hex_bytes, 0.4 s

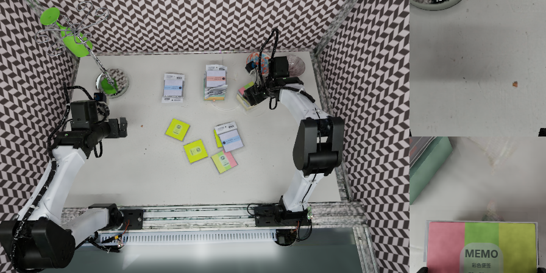R 194 815 486, -31 85 43, 82 1 57, 76. L -337 754 318, -1 83 56, 100 0 2, 94. Camera 891, 0 94 34, 100 0 0

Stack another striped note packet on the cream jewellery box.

8028077F77FD8067FE472800800800800800800000
